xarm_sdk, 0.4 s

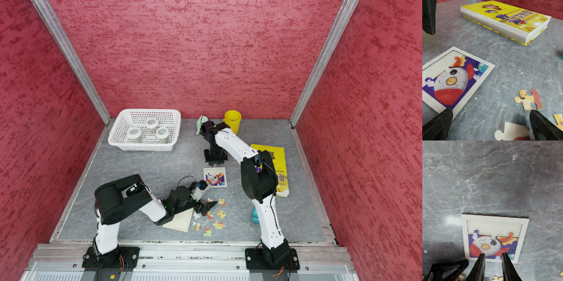R 379 -88 71, 2 2 -100, 14 -99 -2, 19. L 249 -63 19, 49 -77 -41, -83 -55 5, 93. Camera -118 -66 866, 63 0 -78, 1 -100 1
right.set_servo_cartesian([379.5, -87.9, 71.4, -178.9, -1.4, 8.3])
right.set_gripper_position(170)
left.set_servo_cartesian([248.7, -63.4, 19.0, 173.3, -65.6, -50.4])
left.set_gripper_position(846)

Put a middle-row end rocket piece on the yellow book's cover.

right.set_servo_cartesian([374.5, -69.0, 36.2, -178.9, -0.1, 4.6])
right.set_gripper_position(158)
left.set_servo_cartesian([245.8, -60.8, 9.5, 171.8, -63.3, -49.1])
left.set_gripper_position(847)
